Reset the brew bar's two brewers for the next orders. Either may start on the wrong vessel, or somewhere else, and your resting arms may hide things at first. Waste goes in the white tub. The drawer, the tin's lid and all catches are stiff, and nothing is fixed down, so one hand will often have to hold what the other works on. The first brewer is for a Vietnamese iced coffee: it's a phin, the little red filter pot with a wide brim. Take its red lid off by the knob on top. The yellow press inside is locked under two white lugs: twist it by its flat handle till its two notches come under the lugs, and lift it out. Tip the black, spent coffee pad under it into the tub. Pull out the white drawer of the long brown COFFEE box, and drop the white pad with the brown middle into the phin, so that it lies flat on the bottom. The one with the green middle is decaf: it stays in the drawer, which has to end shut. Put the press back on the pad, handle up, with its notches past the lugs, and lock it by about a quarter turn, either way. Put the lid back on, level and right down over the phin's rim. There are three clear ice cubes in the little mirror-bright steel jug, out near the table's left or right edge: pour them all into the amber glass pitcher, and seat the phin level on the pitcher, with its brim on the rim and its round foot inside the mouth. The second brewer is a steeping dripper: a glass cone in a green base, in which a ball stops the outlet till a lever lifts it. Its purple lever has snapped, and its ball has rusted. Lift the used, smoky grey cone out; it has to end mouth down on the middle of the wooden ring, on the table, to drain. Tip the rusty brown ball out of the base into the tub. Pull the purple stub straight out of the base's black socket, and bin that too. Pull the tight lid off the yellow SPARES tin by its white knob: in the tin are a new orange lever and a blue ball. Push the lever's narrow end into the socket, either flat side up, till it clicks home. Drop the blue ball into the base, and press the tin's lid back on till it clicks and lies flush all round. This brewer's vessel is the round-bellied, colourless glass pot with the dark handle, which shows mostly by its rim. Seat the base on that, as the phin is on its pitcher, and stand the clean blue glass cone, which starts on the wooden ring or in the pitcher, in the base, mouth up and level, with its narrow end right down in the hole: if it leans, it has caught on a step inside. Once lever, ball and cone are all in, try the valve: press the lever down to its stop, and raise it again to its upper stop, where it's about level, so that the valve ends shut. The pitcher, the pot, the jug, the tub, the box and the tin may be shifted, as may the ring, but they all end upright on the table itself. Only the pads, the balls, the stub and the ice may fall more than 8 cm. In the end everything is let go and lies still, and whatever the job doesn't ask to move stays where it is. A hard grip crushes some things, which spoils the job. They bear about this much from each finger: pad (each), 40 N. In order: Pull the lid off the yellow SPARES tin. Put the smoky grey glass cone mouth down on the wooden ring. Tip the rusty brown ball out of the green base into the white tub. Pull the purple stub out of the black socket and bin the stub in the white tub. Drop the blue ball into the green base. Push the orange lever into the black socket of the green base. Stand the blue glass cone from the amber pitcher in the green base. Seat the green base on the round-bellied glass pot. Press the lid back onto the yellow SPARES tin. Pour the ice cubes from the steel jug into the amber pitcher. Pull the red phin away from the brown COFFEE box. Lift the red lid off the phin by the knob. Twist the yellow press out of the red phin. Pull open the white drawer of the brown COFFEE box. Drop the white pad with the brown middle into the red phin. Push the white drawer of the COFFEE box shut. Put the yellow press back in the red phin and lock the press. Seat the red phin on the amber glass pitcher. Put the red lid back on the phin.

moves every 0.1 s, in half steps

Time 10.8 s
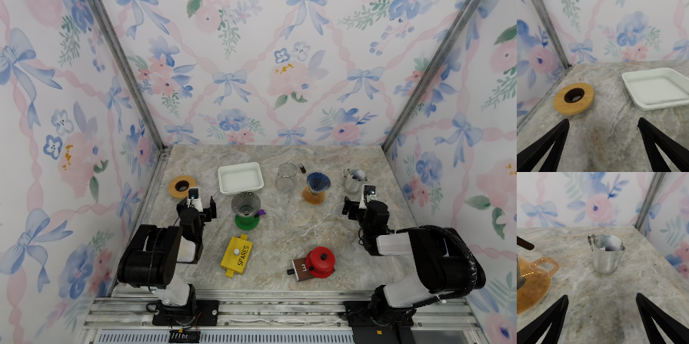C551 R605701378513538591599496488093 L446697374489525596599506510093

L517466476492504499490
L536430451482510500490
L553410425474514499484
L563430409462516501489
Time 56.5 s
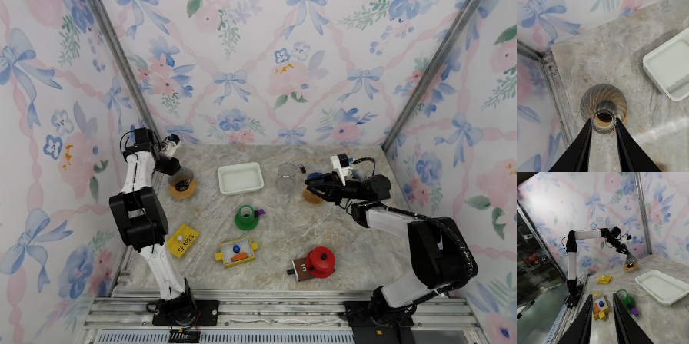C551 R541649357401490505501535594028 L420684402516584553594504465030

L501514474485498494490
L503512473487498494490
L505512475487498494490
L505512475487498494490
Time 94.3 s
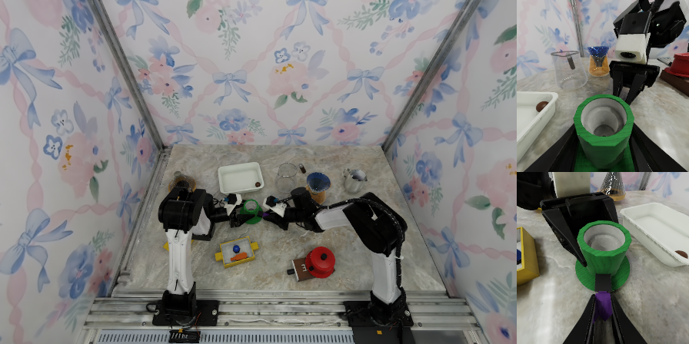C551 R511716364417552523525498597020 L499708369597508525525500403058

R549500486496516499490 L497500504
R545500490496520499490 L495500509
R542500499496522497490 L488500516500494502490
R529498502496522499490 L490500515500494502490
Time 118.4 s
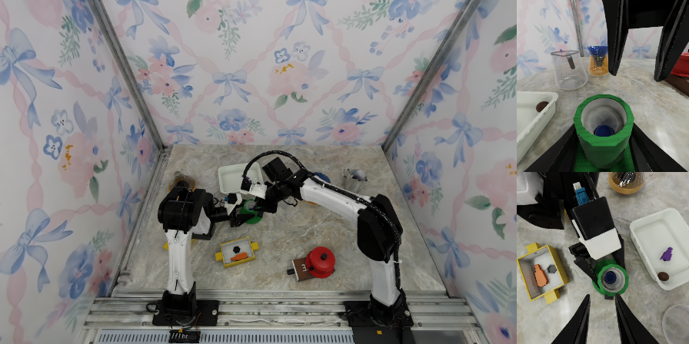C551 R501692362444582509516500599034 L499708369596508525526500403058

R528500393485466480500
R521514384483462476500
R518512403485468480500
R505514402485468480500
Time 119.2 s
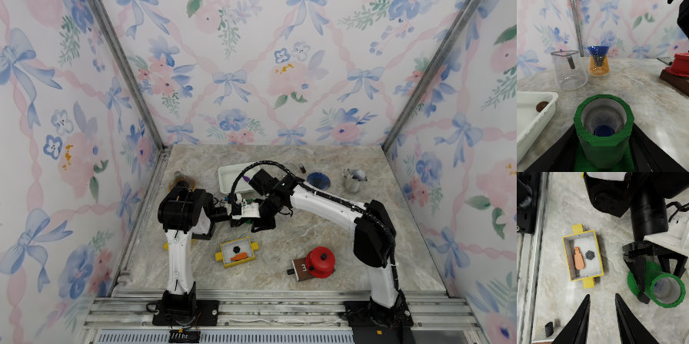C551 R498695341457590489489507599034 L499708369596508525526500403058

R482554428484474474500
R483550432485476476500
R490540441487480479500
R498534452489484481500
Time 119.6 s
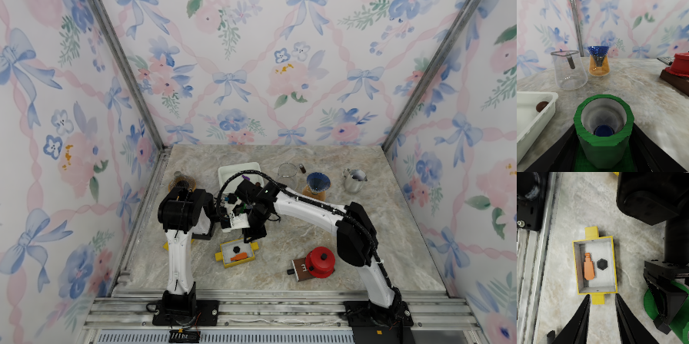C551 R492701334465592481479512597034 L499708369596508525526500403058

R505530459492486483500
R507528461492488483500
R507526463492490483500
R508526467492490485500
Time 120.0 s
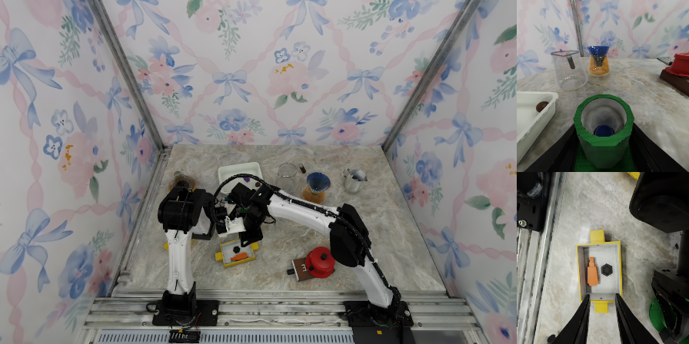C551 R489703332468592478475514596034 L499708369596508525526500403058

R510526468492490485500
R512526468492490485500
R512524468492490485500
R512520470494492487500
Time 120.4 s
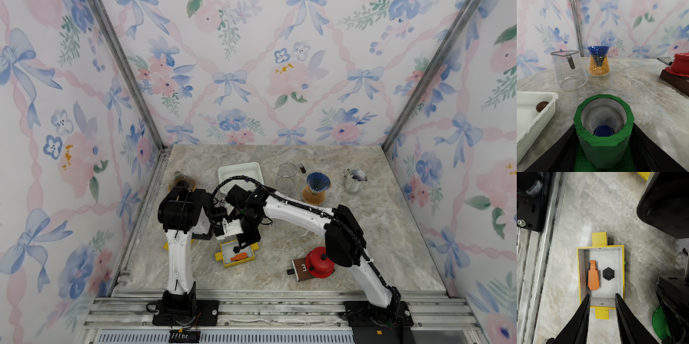C551 R488705330470592477474515595034 L499708369596508525526500403058

R516516472494494487500
R519514475494494487500
R519514477494496487500
R519514479494496489500
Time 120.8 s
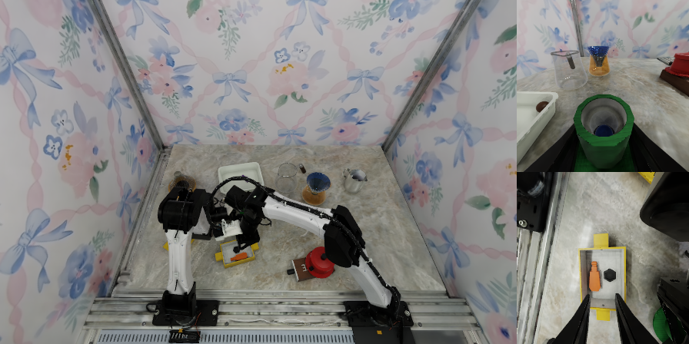C551 R488704330470592476473515595034 L499708369596508525526500403058

R521518477494496487500
R519516479494496489500
R516516484497496490500
R511512491497498494500
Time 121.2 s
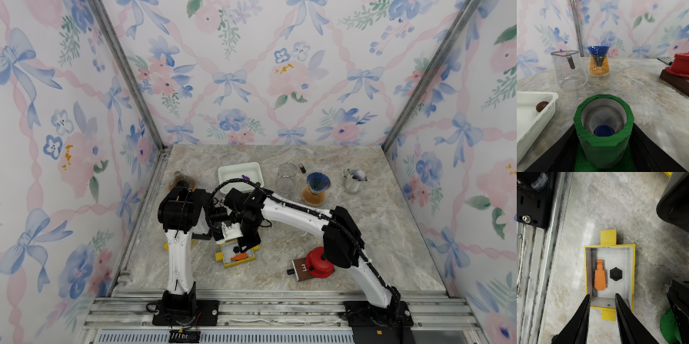C551 R489705327474593474472518594034 L499708369596508525526500403058

R510508497
R506506499
R502502502
hold
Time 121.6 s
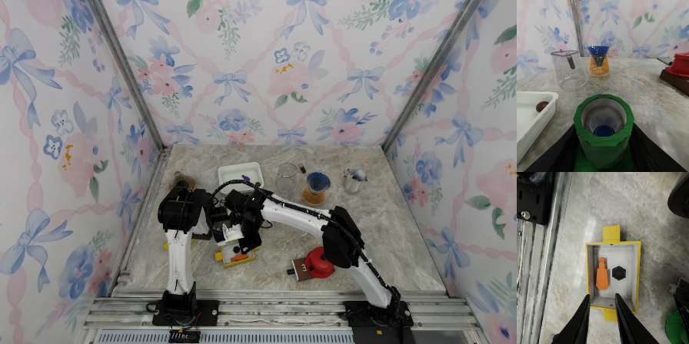C551 R490707327476593474472519594034 L499708369596508525526500403058

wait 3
R500510500
R500522500
R500528498500500500495
R494524501503500504495
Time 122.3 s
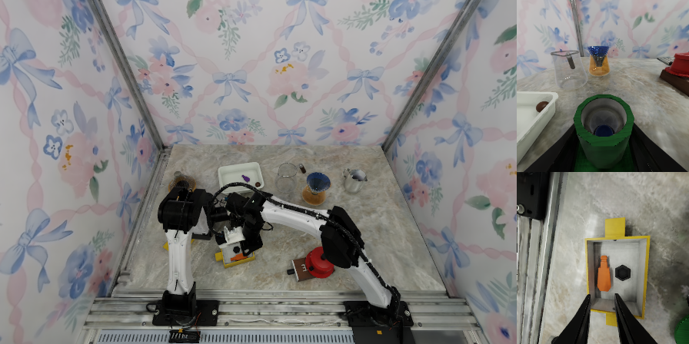C551 R492710326477593472472521594031 L499708369596508525526500403058

R490518503505500505500
R490514501
R488508502503500506500
R488508502503500506500
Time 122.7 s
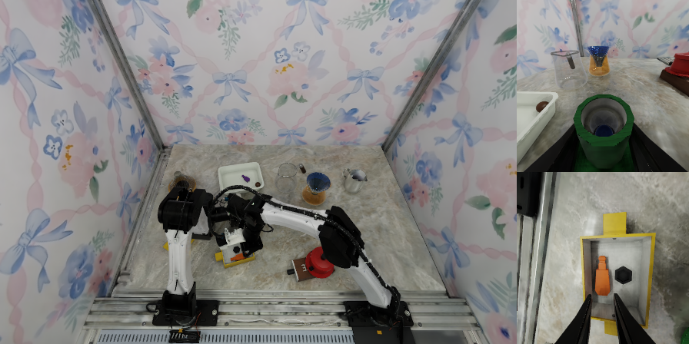C551 R492713326477594473472520594030 L499708369596508525526500403058

R490512499
R492514497
R490508499
R490502499
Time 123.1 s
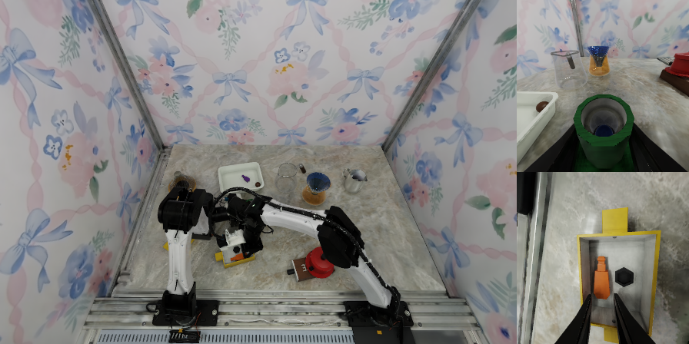C551 R492715326477594473472520594030 L499708369596508525526500403058

R490500499
R492500497
R492500497
R492498497
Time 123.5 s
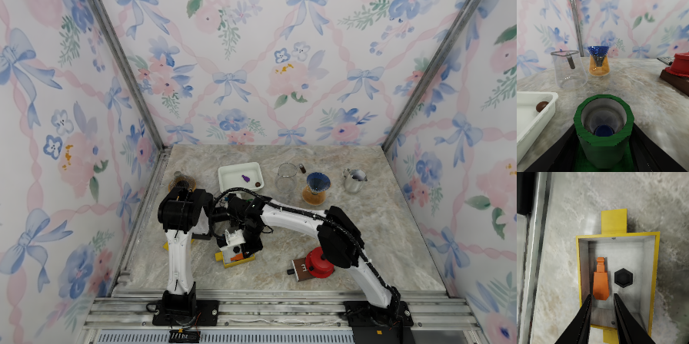C551 R491715326476593473472520594030 L499708369596508525526500403058

R492498497
R494498499
hold
hold
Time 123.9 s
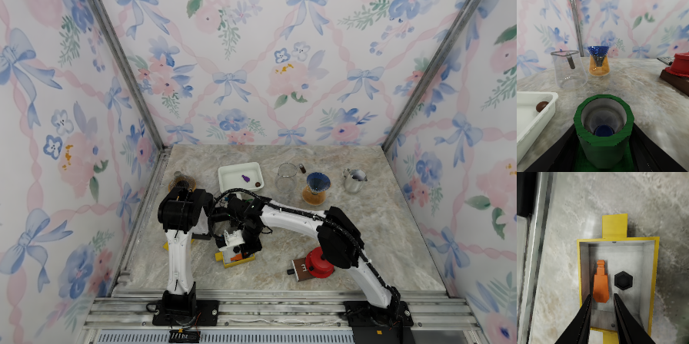C551 R491715326476593474471519594030 L499708369596508525526500403058

R500504500
R502508498
R502514498
R502516498
R498510500508500503500
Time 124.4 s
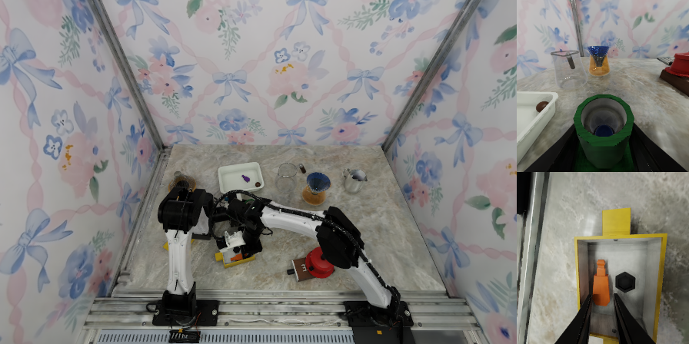C551 R491717325476593474471519594030 L499708369596508525526500403058

R496506503515500504500
R497502504521500507500
R495504507525500507500
R495502509527502507500
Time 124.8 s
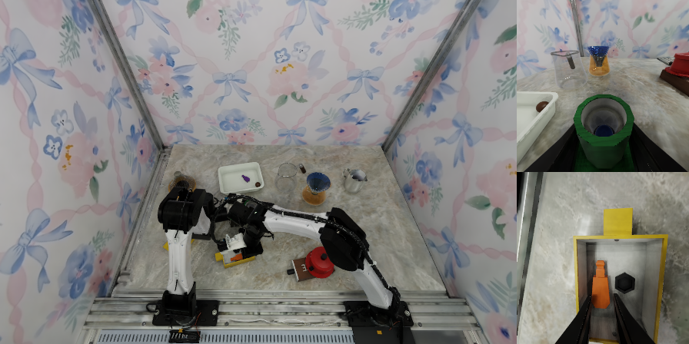C551 R491718326473594481470510595030 L499708369596508525526500403058

R495502509529502506500
R497502508521502505500
R499500506514502502500
R499500504506502501500
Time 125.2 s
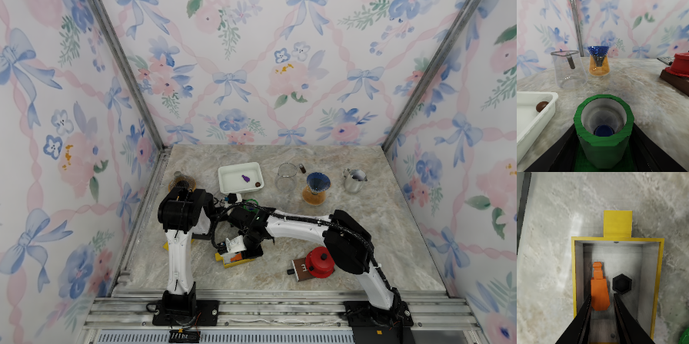C551 R490718326470595490470501595029 L499708369596508525526500403058

R503500504
R504500503
R504500501
R504500501504502497471
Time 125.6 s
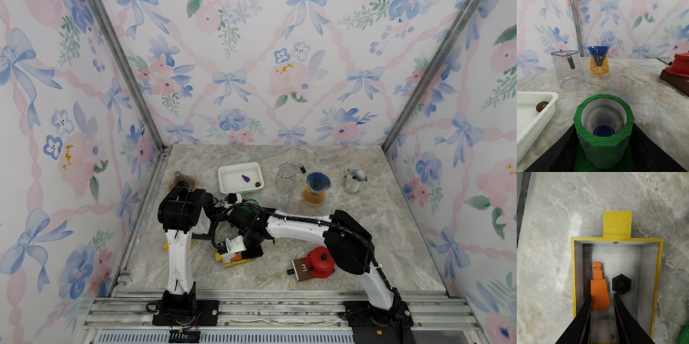C551 R490718326470595490470500595026 L499708369596508525526500403058

R504500501502502498471
R504500501502502498478
R504500501502502498478
R504500501502502498478
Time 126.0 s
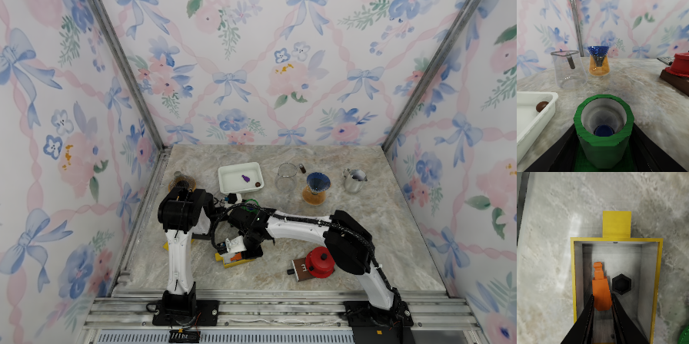C551 R490718326470595491471500596023 L499708369596508525526500403058

hold
hold
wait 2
R502484502
R502466502
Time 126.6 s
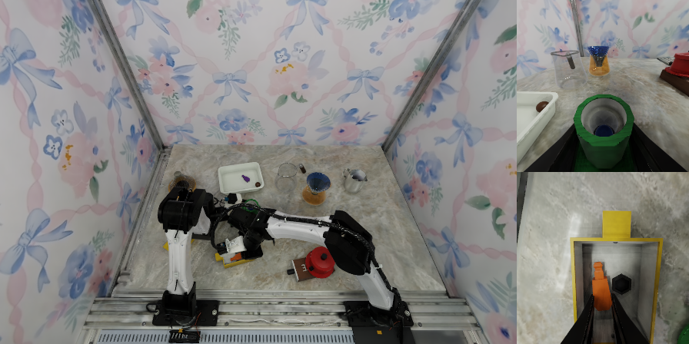C551 R490718326470595491471500596023 L499708369596508525526500403058

R500444502
R500424502
R506400515501506506490
R512380531499510510490
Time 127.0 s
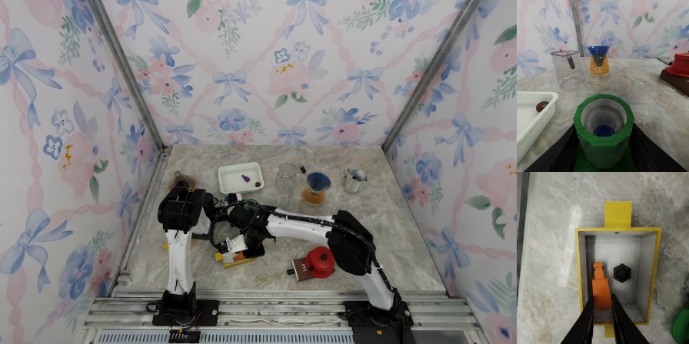C551 R493714326476597492472501596023 L499708369596508525526500403058

R527388549500520512490
R541406565502526512490
R552428572500532512490
R555454569499532510490
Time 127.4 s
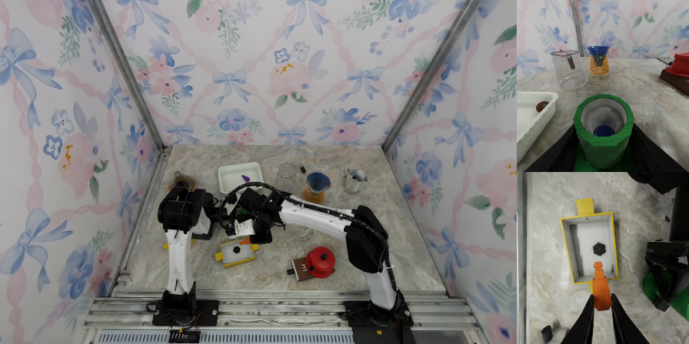C551 R501703336473596497485499599023 L499708369596508525526500403058

R555470565499530508490
R553478568499530508490
R533476552501522510490
R531482554504524512490
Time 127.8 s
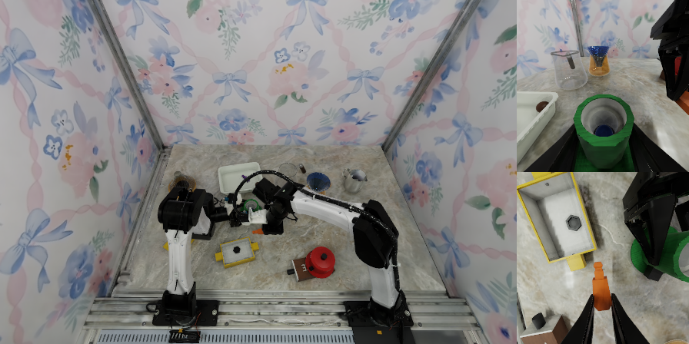C551 R512705344476597499501501600023 L499708369596508525526500403058

R530486559504524516490
R535492568506528515490
R522486564506522515490
R518490562508520517490
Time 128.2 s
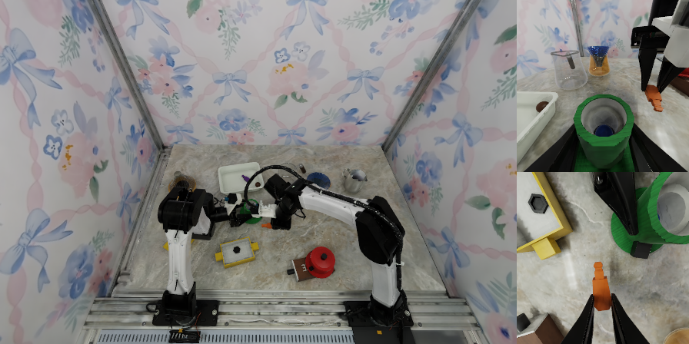C551 R520708352476597502514501599023 L499708369596508525526500403058

R511492557508518517490
R511500551506516515490
R507494552508516515490
R500490544508510515490
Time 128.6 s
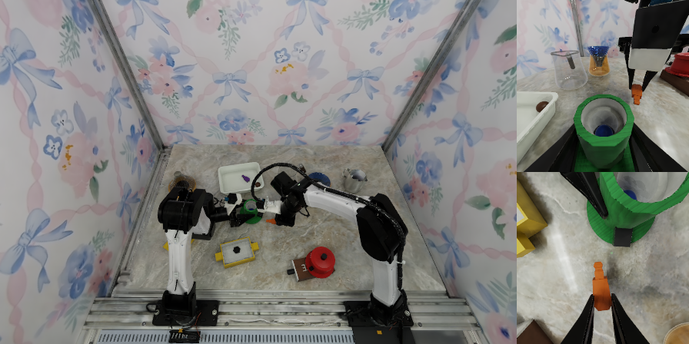C551 R525711357476597505522501597023 L499708369596508525526500403058

R494496535506508513490
R490498530506506511490
R488500530506506511490
R490504530504506512490
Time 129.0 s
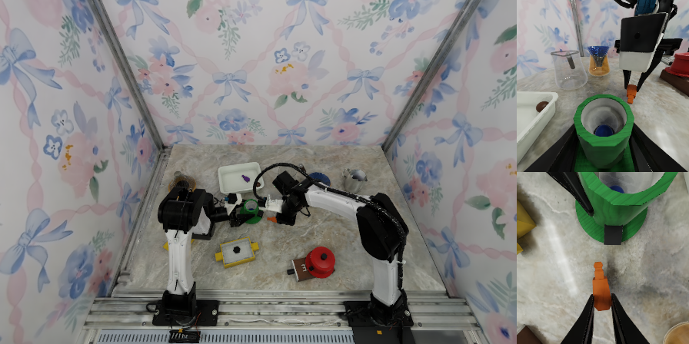C551 R525712359475596507525499597023 L499708369596508525526500403058

R491504525503504510490
R489508522501502510490
R484512518501502510490
R482516518501500508490
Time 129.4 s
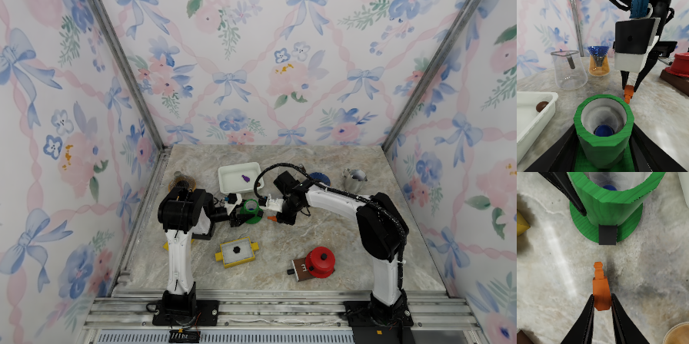C551 R526713360474596509526498596023 L499708369596508525526500403058

R482516516501500508490
R484512516499500508490
R486506516501500508490
R486502516501500508490
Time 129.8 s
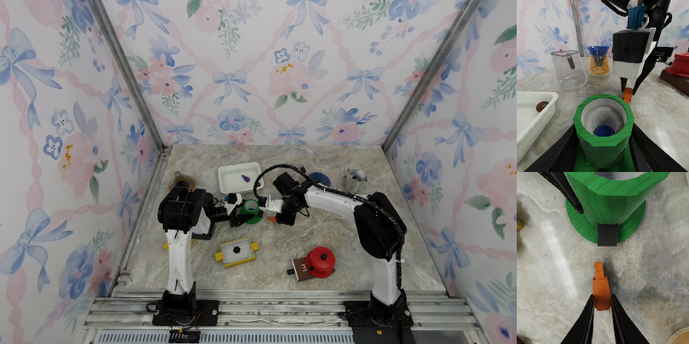C551 R525715360474596509526499596023 L499708369596508525526500403058

R486502514501500508490
R486502514501500508490
R487500512499500508490
R489498509499500508490
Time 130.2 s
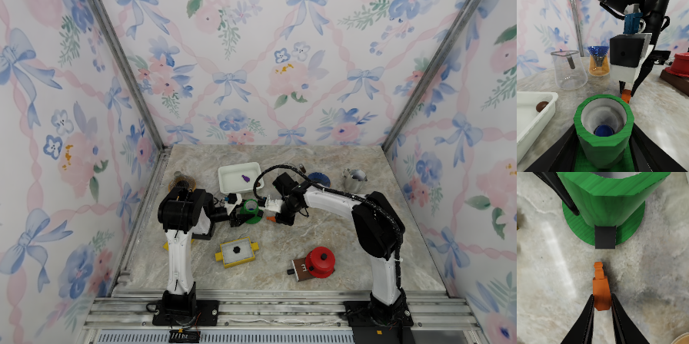C551 R525716361473596509527499596023 L499708369596508525526500403058

R489492508499500506490
R489490506501500506490
R490490503
R494494501
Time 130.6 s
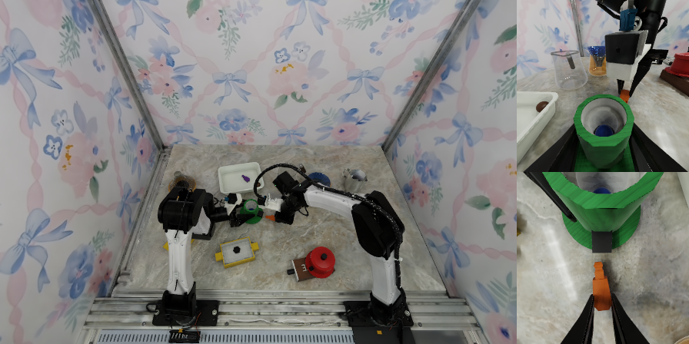C551 R524715362471595509527499596023 L499708369596508525526500403058

R498496500
R498496500
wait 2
R496494501504512497490
R494492503505526495490
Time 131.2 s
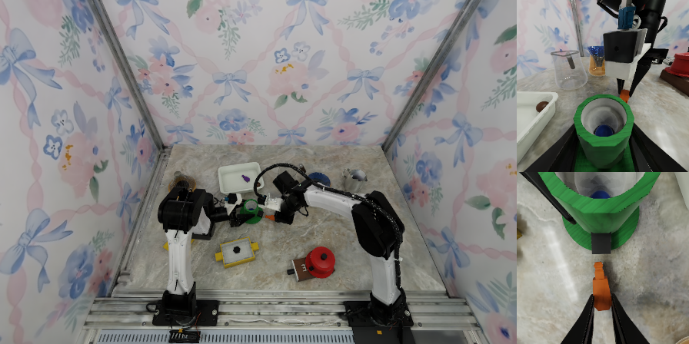C551 R524715362471595509530500596023 L499708369596508525526500403058

R497494504507524495490
R498494502507516495490
R503492504508508497490
R506494503506506497490
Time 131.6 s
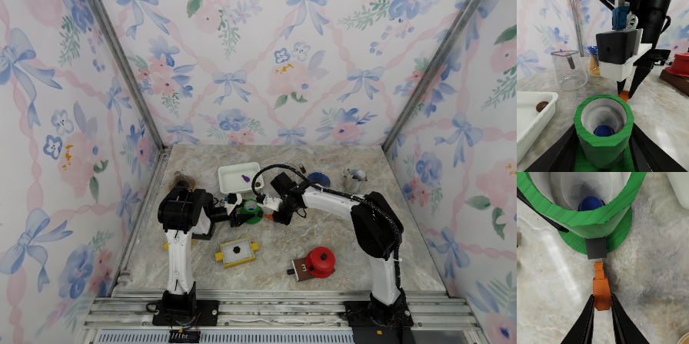C551 R522715362472595512537499593023 L499708369596508525526500403058

R506494503506502497490
R506494501505502495490
R506494499505500495490
R504494497
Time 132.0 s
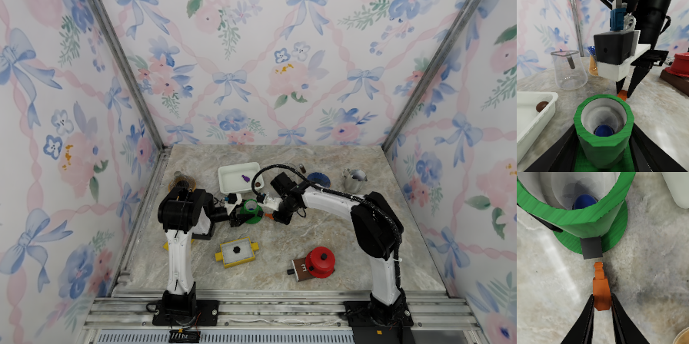C551 R523715363474596514538497593023 L499708369596508525526500403058

R501494496
R502494498
R500494498
R500496498
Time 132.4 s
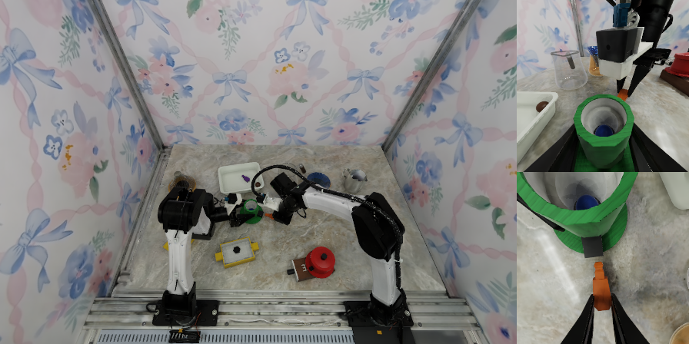C551 R523714363474595515538496593023 L499708369596508525526500403058

hold
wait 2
R497500496500498502490
R494500497503498504490
R492500497
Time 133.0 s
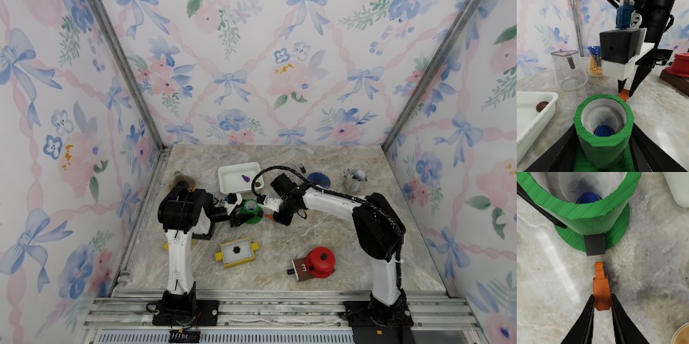C551 R523715362474596515537496593023 L499708369596508525526500403058

R490496501
R490494503
R495496505
R493496505
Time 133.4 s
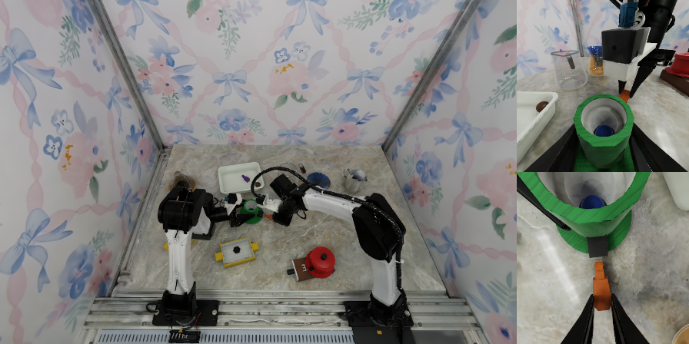C551 R523715362474595515537495593023 L499708369596508525526500403058

R489496506
R487496506
R485496506
R483496508
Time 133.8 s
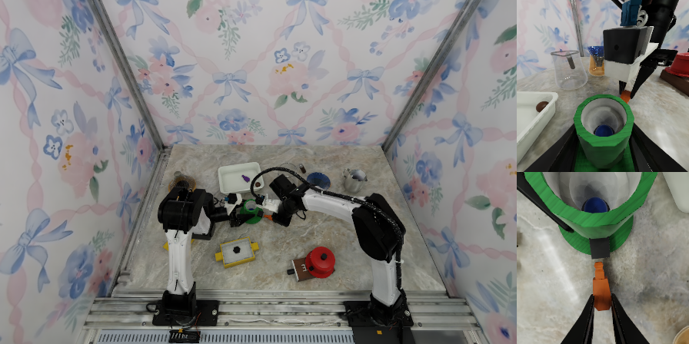C551 R522715361473595515536495593023 L499708369596508525526500403058

R481498513
R482500514
R483504512
R485510510
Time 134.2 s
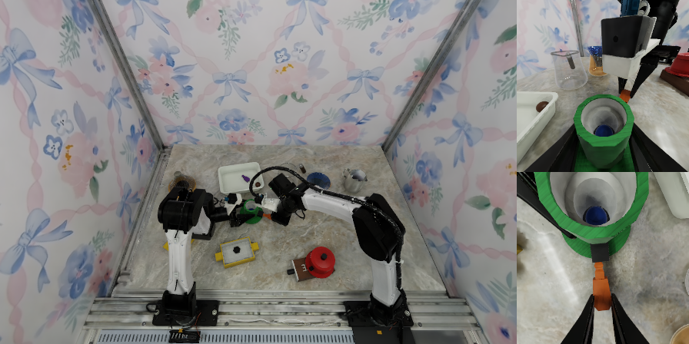C551 R521713362473595516536495593023 L499708369596508525526500403058

R481510511
R479510513
R477508513
R477510513
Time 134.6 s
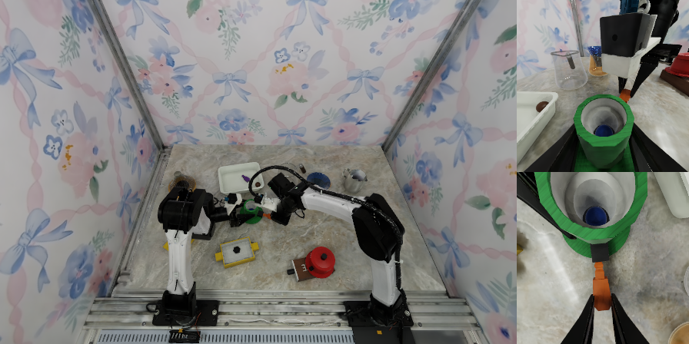C551 R521713362474595516537495593023 L499708369596508525526500403058

R477510513
R477510513
R477510513
R477512513
R477512513
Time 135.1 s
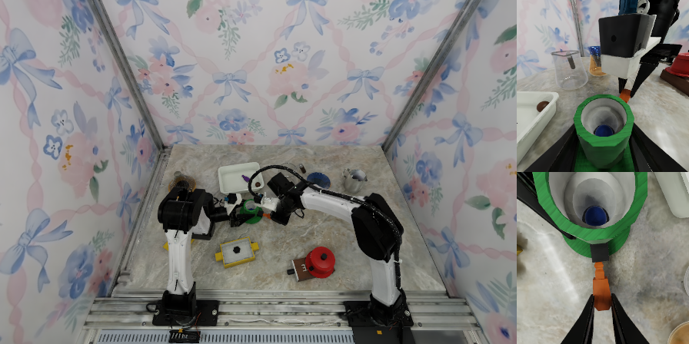C551 R521713362475595516537495593023 L498708370596508526526500403058

R477510513
R483508508
R486500504
R496498499
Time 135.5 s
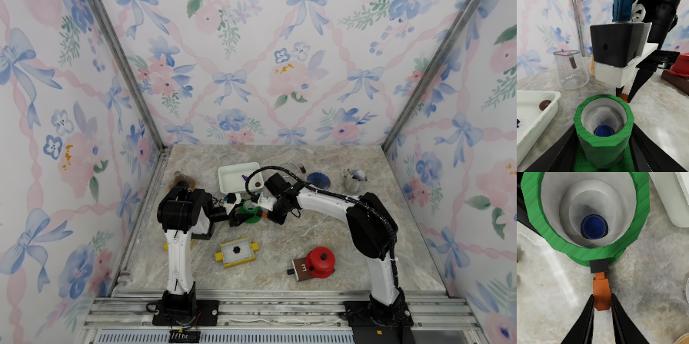C551 R518715364473595517537494593023 L498708370596508526526500404058

R504498497
R504498497
R504498497
R504498497
R504498497
R504498497
R504500497
R504500497
R504500497
R500496500
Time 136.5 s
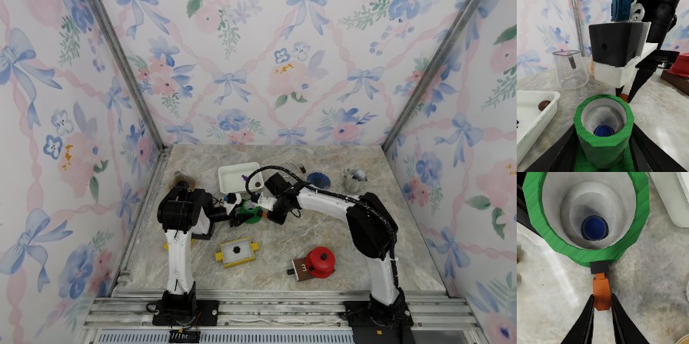C551 R518715364473595516537495593023 L498708370596508526526500403058

R496492501498496498490
R493490505500492498490
R487490508500488500490
R481490513502484502490 L498502502
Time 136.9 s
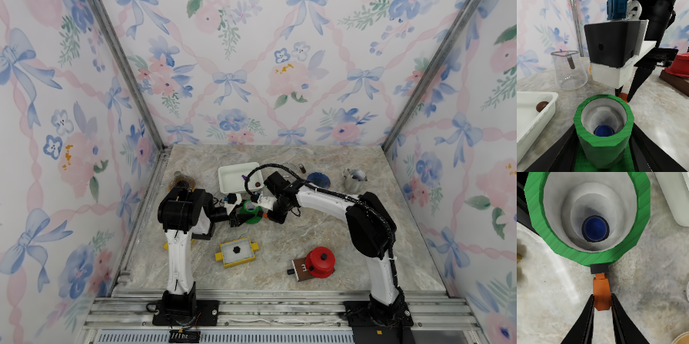C551 R518714363475596514535496594023 L499708369596508525525500403058

R477490513503482504490 L498502502
R476490513505488505490
R473490512505494507490
R473490508505500507490
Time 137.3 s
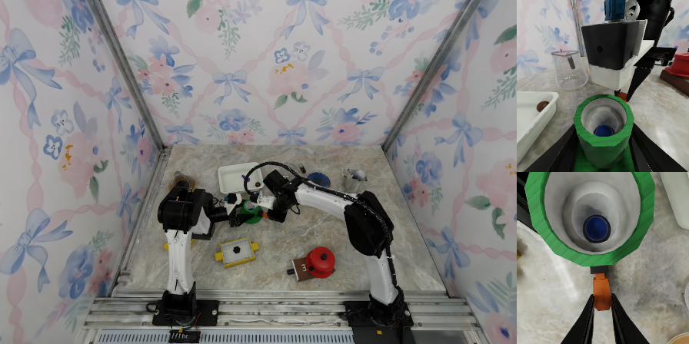C551 R518714364476596512532497595023 L498708369596508526526500403058

R471490508505506507490
R471490506507512509490
R471490506507516509490
R469490506509518507490
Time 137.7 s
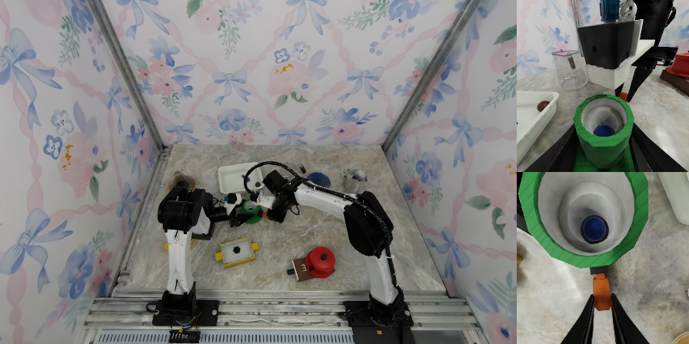C551 R518714363476596512538498592023 L498708370596508526526500403058

R468490504509518507490
R471490506511514507490
R471490508511510507490
R473492510511500507490
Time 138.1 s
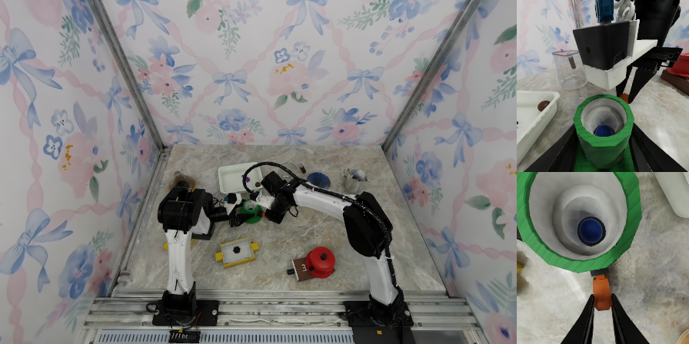C551 R517714363477597513545498589023 L498708370596509526526500403058

R473492512511492507490
R476492513511486507490
R476492513511480507490
R474492514511482507490
